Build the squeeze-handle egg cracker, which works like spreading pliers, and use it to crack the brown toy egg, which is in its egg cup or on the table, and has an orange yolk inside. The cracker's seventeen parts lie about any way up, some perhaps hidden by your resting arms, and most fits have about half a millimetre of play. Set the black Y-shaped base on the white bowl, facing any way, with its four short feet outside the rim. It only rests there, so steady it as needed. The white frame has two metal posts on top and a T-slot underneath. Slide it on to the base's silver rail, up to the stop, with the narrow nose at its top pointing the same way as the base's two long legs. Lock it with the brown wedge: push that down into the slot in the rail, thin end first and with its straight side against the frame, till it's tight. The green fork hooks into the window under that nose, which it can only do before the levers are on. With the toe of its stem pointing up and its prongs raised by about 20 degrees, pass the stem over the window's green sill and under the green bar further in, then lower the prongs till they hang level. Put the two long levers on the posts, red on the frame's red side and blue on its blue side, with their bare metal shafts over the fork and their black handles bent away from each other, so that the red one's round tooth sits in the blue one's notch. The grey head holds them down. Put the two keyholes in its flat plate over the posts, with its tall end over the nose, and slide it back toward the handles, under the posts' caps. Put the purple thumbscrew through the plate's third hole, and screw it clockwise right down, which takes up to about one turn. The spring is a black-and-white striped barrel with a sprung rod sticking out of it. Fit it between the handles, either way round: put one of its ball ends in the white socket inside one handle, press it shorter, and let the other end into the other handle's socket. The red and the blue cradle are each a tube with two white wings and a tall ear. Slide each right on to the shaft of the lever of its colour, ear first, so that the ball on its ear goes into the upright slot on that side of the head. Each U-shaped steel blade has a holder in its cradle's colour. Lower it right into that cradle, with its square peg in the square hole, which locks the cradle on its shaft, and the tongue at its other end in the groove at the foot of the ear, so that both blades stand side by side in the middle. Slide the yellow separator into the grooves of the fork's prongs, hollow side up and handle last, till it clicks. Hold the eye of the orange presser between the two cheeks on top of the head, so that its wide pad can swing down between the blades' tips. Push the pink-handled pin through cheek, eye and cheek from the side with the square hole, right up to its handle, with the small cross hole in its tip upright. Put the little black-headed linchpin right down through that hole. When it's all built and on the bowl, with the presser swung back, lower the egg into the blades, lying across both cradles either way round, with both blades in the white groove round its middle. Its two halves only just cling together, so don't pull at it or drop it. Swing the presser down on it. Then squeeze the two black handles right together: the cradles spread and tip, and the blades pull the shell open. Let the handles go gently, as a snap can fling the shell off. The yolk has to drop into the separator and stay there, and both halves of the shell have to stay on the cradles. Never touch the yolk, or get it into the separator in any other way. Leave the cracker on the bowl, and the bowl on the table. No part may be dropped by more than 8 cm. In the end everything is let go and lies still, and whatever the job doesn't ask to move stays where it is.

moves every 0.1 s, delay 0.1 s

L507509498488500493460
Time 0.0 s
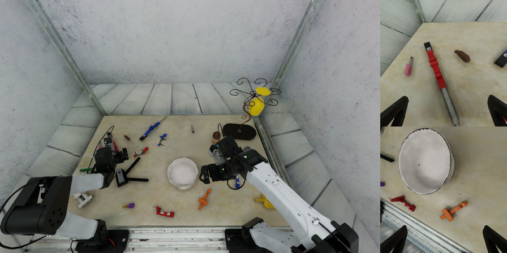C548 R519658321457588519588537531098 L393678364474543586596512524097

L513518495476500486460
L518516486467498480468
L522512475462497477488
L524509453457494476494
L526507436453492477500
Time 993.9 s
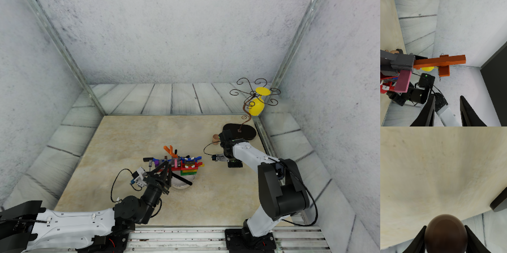C548 R562684350538590522499476597047 L479633320537487592477403495028

R499506461475485496500 L497503500
R503504474484493497500 L497503499
R503504480489496497500 L497503499
R503504482491497497500 L497503499
R503504483491498498500 L497503500
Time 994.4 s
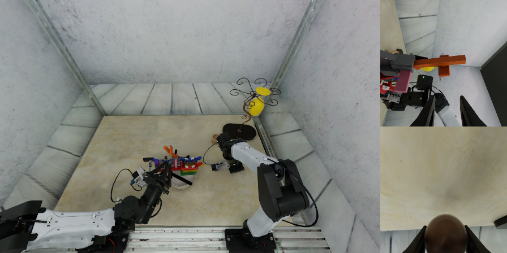C548 R560685343538592512483494598047 L479633320537487592477403495028

R503504483491499498500 L497503499
R503504483491499498500 L497503499
R503504483492499497500 L497503499
R503504484492499497500 L497503500
R503504484492499497500 L497503500
R503504484492499497500 L497502499
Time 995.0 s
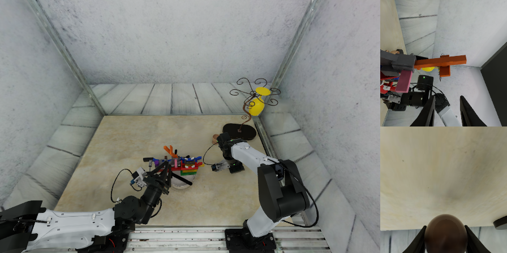C548 R560685342537592512482495598047 L479634320537487592477403495028

R503504484492499498500 L498501499
R503504484492499498500 L498501499
R503504485493500498500 L498501500
R502504487493500498500 L498501500
R502504487494500498500 L498501499
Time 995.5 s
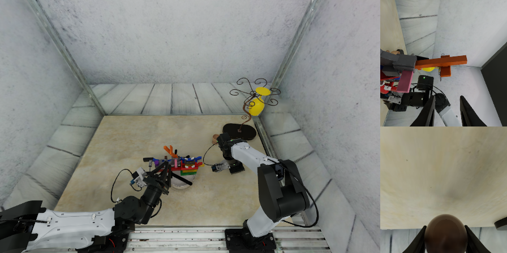C548 R560685342538592510482496598047 L479634320537487592477403495028

R502504488494500498500 L498501499
R502504488494500498500 L498501499
R502504488494500498500 L498501500
R502504488494500498500 L498501500
R502504488494500498500
R502504488494500498500
R502504490495500498500
R503504492496500498500
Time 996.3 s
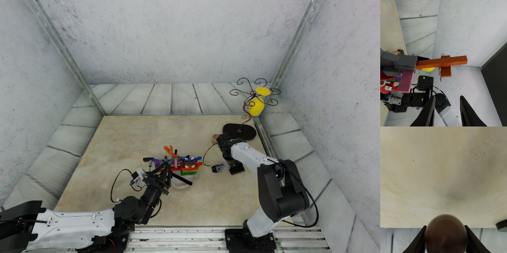C548 R560685340538592508481499598047 L479634320537487592478403495028

R502503494497500499500
R502503495
R502504496
R502504496
R502503497
R502507497
R502510497
R502511497
R502514497
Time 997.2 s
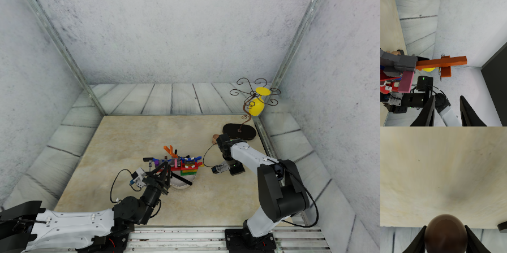C548 R560685339538592507481500598047 L479634320537487592478403495028

R502516497
R502516498
R502517498
R502518498
R502517498
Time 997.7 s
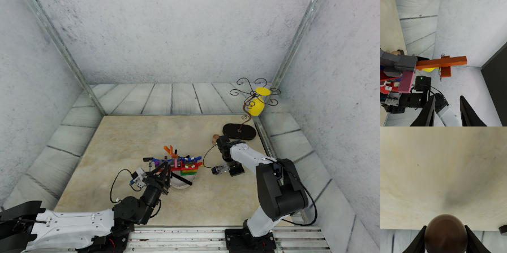C548 R561687339538592507481500598047 L479634320537487592478403495028

R502516498
R501515498
R502514498
R502515497
R502514497
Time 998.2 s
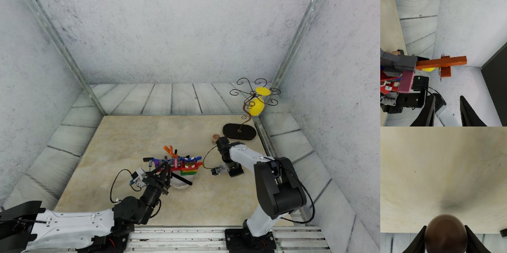C548 R560690339538592507481500598047 L479634320537487592478403495028

R502514497
R502514497
R502514497
R502514496
R502514496
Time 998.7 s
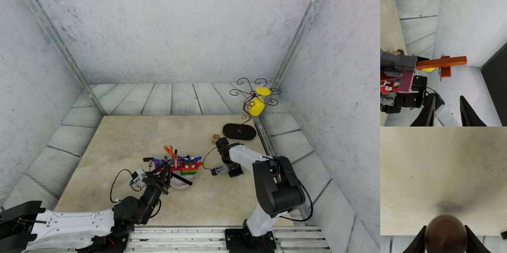C548 R560692339538592507481500598047 L479634320537487592478403495028

R502514496
R502514497
R502514497
R502514496
R502514496
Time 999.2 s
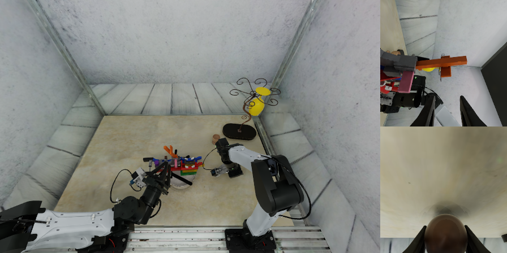C548 R560694339538592507481500598047 L479634320537487592478403495028

R502514496
R502513496
R502512496
R500500500500500500500
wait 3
R500500501500500500514
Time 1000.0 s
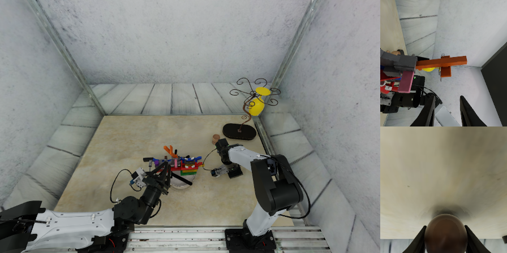C548 R561694339538592507481500598047 L479634320537487592478403495028

hold
R500500501500500500496
R500500501500500500490
hold
hold
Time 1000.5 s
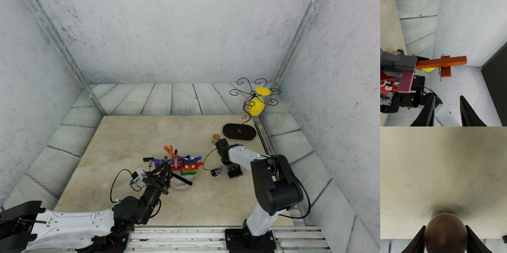C548 R560694340538592507481500598049 L479634320537487592478403495028

hold
hold
R500501499500500500510
R500501499500500500511
R500501499500500500506
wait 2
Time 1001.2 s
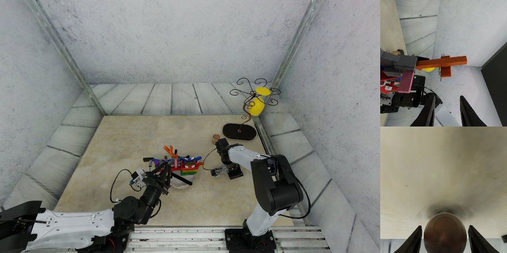C548 R560694340538592508481500598060 L479634320537487592478403495028

hold
R500501499500500500516
R500501500500500500516
R500501500500500500508
hold
hold
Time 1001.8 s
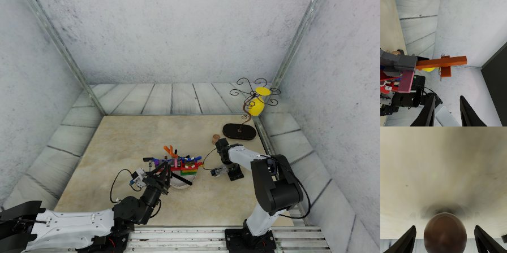C548 R560694340538592508481500598075 L479634320537487592478403495028

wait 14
R494488497
R489475496
R486464495500500500517
R486456498502501501517
R492461497505516506509
R498471494507530511500
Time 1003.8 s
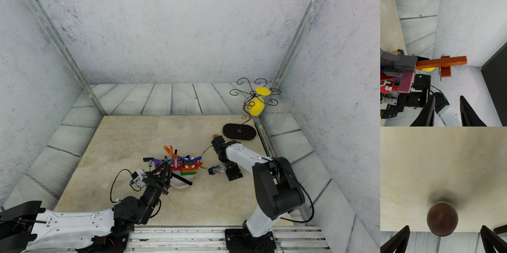C548 R556686340538592509480499598092 L479634320537487592478403495028

R503480493508541515500
R505483494509547517500
R504482496511550517500
R501481498511550518500
R499481499511551518500
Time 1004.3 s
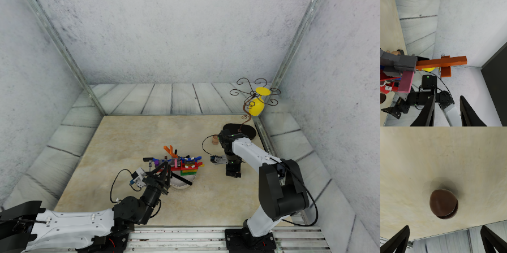C548 R557681340527596503528490596092 L479634320537487592478403495028

R499480500510552518500
R499479501509552518500
R499478501509552518500
R498479501508552517500
R497480502507553517500
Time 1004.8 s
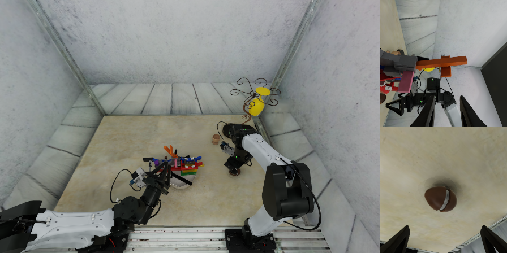C548 R560677341510599501580491560092 L479634320537487592478403495028

R496491503506540514500
R496502504505527510500
R495503504504515506500
R496500504504509504500
R497496506504505503500
